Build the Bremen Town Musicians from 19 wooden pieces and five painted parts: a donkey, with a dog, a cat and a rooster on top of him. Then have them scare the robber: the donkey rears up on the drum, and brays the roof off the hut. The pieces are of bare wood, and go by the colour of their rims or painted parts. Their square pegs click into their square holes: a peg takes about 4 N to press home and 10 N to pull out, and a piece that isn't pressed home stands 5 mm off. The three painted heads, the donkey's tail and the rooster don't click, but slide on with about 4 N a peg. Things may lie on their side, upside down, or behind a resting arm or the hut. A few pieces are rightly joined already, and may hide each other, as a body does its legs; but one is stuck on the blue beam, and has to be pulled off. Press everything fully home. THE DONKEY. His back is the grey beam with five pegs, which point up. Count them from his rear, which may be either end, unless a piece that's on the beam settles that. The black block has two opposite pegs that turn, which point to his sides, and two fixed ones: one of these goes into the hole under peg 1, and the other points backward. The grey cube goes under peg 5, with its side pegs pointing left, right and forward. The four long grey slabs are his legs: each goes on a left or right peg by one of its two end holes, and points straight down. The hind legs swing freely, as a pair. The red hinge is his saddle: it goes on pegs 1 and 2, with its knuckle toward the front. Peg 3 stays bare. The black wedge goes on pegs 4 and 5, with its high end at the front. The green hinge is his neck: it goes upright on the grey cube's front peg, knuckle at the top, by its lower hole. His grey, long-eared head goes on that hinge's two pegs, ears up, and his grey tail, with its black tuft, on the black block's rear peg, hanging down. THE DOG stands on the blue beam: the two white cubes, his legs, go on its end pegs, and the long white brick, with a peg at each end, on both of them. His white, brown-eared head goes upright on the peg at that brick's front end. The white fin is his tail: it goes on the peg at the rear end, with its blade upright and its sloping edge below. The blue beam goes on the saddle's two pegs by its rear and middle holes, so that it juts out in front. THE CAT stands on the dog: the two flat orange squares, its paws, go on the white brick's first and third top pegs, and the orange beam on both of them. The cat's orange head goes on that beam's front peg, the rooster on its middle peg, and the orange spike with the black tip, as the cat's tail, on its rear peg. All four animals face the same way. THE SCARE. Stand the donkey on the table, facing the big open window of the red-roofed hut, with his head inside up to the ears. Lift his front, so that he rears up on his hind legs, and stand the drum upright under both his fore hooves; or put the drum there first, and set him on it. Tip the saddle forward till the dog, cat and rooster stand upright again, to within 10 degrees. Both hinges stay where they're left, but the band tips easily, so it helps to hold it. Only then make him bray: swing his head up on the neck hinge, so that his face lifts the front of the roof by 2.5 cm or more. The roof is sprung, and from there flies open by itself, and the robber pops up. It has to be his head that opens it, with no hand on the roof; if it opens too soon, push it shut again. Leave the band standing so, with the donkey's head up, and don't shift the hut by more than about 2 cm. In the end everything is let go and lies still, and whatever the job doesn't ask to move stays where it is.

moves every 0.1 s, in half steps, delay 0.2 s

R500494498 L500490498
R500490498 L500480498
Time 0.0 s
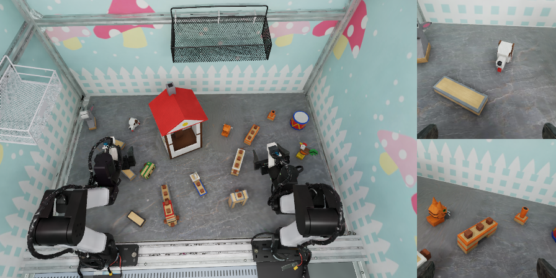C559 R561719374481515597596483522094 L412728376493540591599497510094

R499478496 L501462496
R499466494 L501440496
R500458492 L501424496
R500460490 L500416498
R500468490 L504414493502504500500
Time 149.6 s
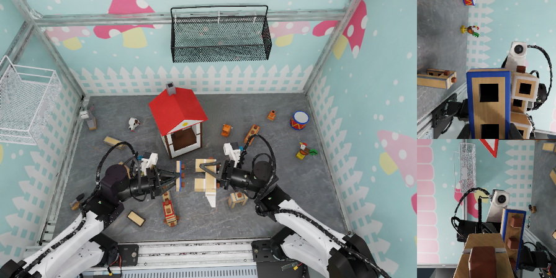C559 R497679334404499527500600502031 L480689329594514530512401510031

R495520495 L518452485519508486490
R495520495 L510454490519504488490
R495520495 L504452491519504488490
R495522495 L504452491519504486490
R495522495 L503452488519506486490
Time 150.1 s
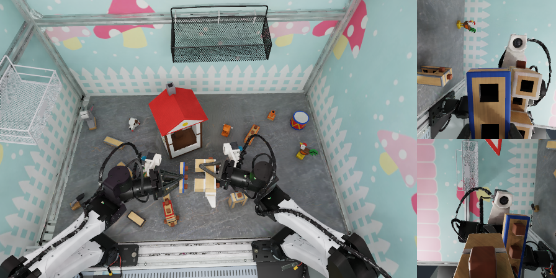C559 R496679333403498526498600502031 L483688327595512528511401508031

R497522495 L503452488519506486490
R495522495 L503454488517506487490
R495522495 L503456488517506487490
R497522495 L503456488517506487490
R497522495 L503456488517506487490
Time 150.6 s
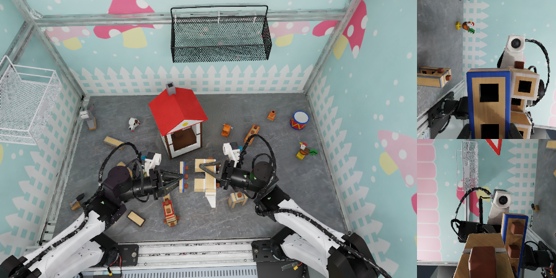C559 R496679333403498526498600502031 L483688327595512528510401508031

R497522495 L503456488517506487490
R497520495 L503456488517506487490
R497520495 L503458488517506489490
R495518497 L503464488514506491490
R495514497 L503472488512506492490
R497512497 L504480491507506495490
R497512497 L502482490507504495490
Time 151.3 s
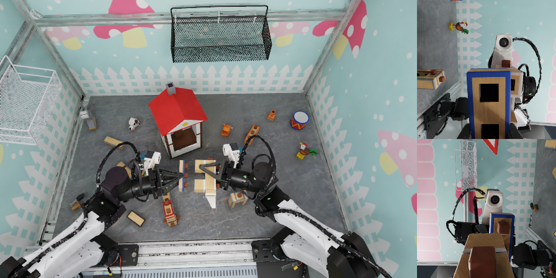C559 R496680333403498526499600502031 L483685327596508528507400503030

R497512497 L502484492507504495490
R498512498 L502484492507504495490
R498512498 L502484492505504497490
R498512498 L502486492505504497490
R498512498 L502488492505504497490
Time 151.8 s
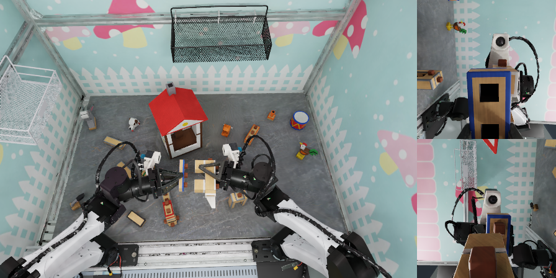C559 R496680333403498525499600502031 L483684327596506528506400502030

R498512498 L502488492505504497490
R498510500 L502488492505504497490
R496506499 L502488492505504497490
L502488492505504497490
L502488492505504497490
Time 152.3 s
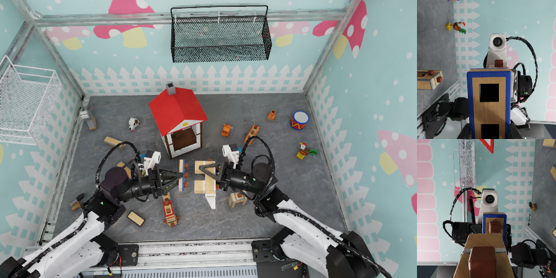C559 R496681333403499525499600501031 L483684327596506528506400502030

L503490495
L503492497
L502496498
hold
hold
